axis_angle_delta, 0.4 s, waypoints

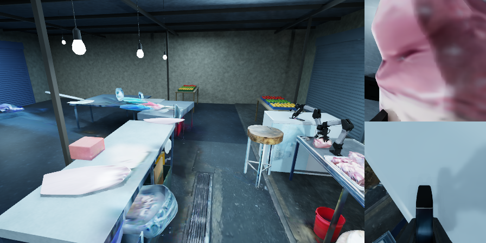R 266 -595 228, 43 -26 -87, -61 -79 -6, 21. L 87 9 85, 0 7 -100, 20 -98 -7, 65. Camera 1486 2550 1082, 17 -94 -30, -98 -18 0

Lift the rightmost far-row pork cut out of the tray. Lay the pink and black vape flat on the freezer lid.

right position: 1.2 -3.1 -1.0; rotation: -0.62 0.01 -0.79 6.4; gripper: 0.0
left position: 1.2 0.0 -0.3; rotation: -0.49 -0.87 0.05 5.3; gripper: 2.5
